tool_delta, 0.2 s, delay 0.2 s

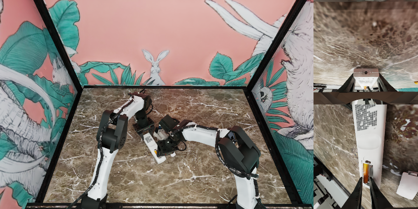R 19 848 362, -46 87 -16, 78 49 39, 17. L -51 864 475, 18 93 -33, 86 2 52, 48. Camera 881, 0 78 63, 100 0 0

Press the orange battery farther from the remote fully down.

R497501501500499501499 L505499506501503500482
